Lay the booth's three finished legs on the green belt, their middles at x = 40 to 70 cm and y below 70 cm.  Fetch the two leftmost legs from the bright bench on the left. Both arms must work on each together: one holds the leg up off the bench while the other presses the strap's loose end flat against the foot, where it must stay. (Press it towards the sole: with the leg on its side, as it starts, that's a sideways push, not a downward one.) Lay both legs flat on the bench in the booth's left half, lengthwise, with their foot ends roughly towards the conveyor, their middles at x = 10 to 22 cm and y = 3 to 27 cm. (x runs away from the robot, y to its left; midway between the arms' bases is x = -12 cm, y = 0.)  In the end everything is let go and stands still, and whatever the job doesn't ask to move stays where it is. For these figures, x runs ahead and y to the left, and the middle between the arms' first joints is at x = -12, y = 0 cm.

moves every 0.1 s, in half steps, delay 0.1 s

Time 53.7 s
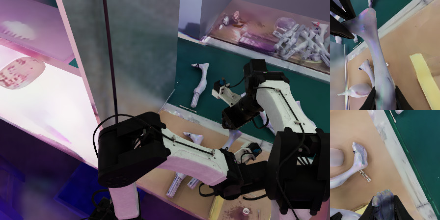C551 R546679378475594522582509557026 L536685352505564577556562445026

R500508500496504502488 L504502498
R500506500498504501488
R500504500498504501540
R500502500498504501540
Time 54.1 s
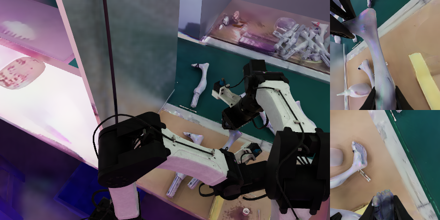C551 R546679378475594521582509556032 L537686352506565576556561444026

R506480495500502500527
R512458489
R531414473502504499500
R549372464504510498500 L496500502
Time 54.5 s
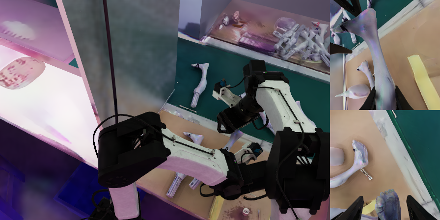C551 R547679377475595519583512554065 L537686352507564576557560444026

R583368438504538495500 L496500502
R609378411505562493500 L496500502
R621410389505582488500 L494504505487494493490
R626440386503592485500 L492508511471490483490
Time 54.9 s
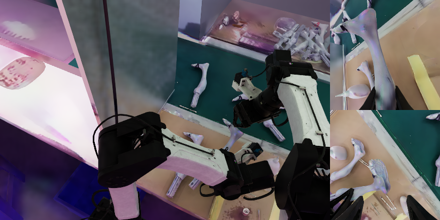C551 R558664369479595524593511536065 L537686352507565576557560444026

R623464397507594483500 L491514513452484468490
R625472410512596480500 L491514518439478455490
R610472429516584478500 L498530510437480451490
R595468445518570478500 L504548500438484453490
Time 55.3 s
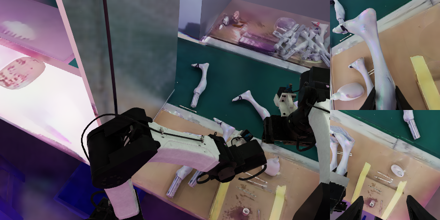C551 R574661350496596527599507489066 L535687356509578562570540440026

R565468474515544481500 L509566487454492467490
R542474490512526485500 L511568481470498477490
R527476500511512486500 L516556483484500486490
R522478500510506488500 L513548491490500489490
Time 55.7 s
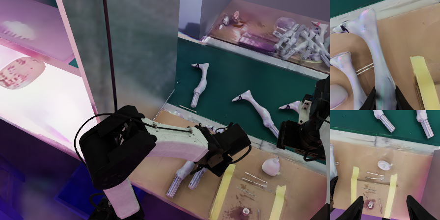C551 R581660345506595530594504467066 L534695357517587546577517439026

R520476499509504487500 L512530494495498491490
R519476497509502487500 L507518496496498493490
R517478498508502489500 L505512497496498493490
R513486498505500493500 L501512497495498496490
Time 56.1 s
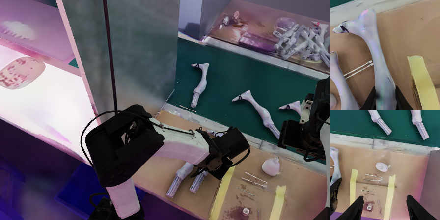C551 R583658345509594532594502466066 L535698356519588544577514438026

R509494500 L500514496
L499514494
L497512495
L498508496
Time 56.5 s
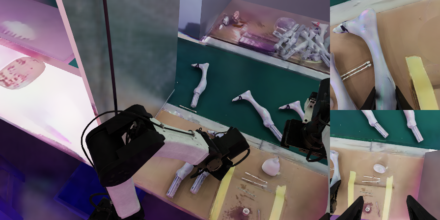C551 R584657345512593534593501464066 L536699356521588543577513438026

L499504498
L499504498
L496504497
L496504497
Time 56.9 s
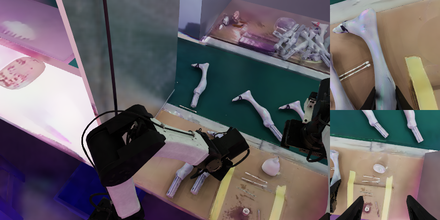C551 R584657345512593534594500465066 L536699356521588543578512438026

L496504497
L496504497
L496504497
L496504497
L496504497
L496504497
L496502497499500503526
L496502497499500503526
L493484490500500500522
L490464485
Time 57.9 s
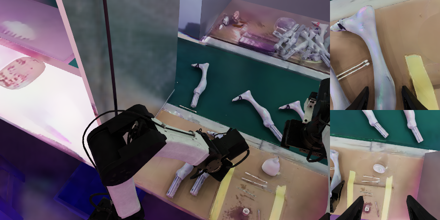C551 R584657345512593534594500466066 L535700355520588542578512438051

L485426470
L482392460504498495500
L484386459505498497500
L482394469505496497500
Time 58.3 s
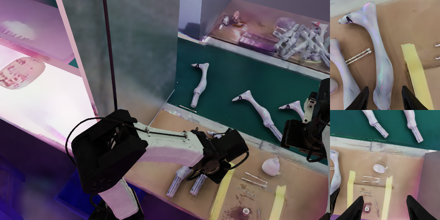C551 R584657345512593534594500466066 L533692350521589540577510437051

L481434485505494502500
L480464497505494504500
L489476505506496504500
L500474509508498498500
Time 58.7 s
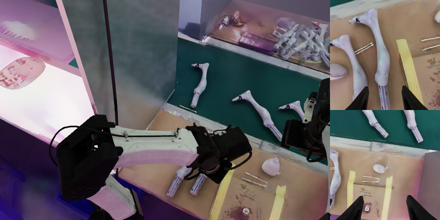C551 R584657345512593534594500466066 L530685346520590539578510438051

L505472511509498495500
L508470512511498495500
L510472511510498493500
L508480507506500495500
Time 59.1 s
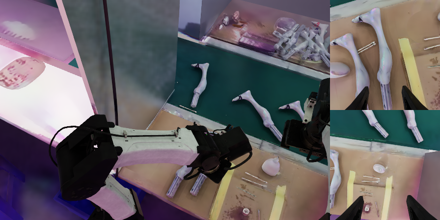C551 R584657345512593534594500466066 L530683346519589541578512438051

L505488504
L503496501
hold
hold
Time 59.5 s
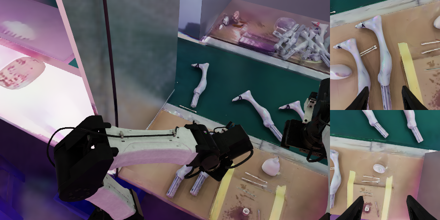C551 R584657345512593534594500466066 L531681347520588543578512439051

hold
hold
hold
hold
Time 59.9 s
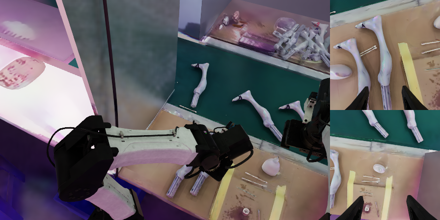C551 R584657345512593534594500466066 L531681347520588543578512439051

hold
hold
hold
hold
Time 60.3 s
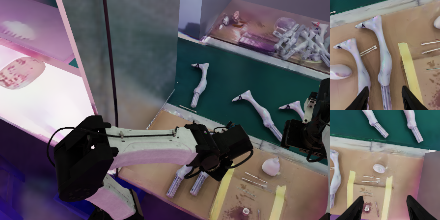C551 R584657345512593534594500466066 L531681347520588543578512439051

hold
hold
hold
hold
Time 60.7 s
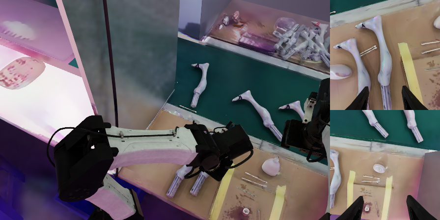C551 R584657345512593534594500466066 L531681347520588543578512439051

done
